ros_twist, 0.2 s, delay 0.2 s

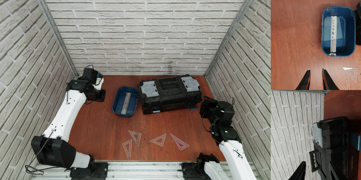R 305 -333 247, 93 -8 -35, -35 4 -94, 40. L 334 255 240, 43 -9 -90, -14 -99 3, 23. Camera -118 53 878, 62 0 -78, 0 -100 0

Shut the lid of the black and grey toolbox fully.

right_twist: {linear: {x: 0.000, y: 0.000, z: 0.000}, angular: {x: 0.00, y: 0.00, z: 0.00}}
right_gripper: {position: 0.040}
left_twist: {linear: {x: 0.001, y: -0.004, z: -0.002}, angular: {x: -0.01, y: 0.03, z: 0.00}}
left_gripper: {position: 0.022}
